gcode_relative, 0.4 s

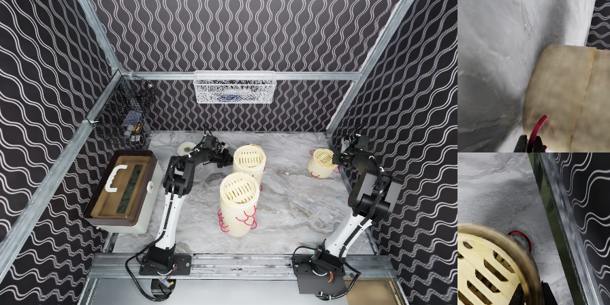R 467 -512 97, 56 -15 -82, -27 -96 -1, 15. L 502 21 25, 7 -88 -47, 7 -47 88, 7. Camera -115 57 895, 62 0 -79, 0 -100 0

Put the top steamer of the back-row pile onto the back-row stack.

T1 G91 G1 X2.9 Y8.1 Z46.0 A-1.0 B-1.6 C0.8 S0.0
T2 G91 G1 X0.0 Y0.0 Z0.0 A0.0 B0.0 C0.0 S5.4
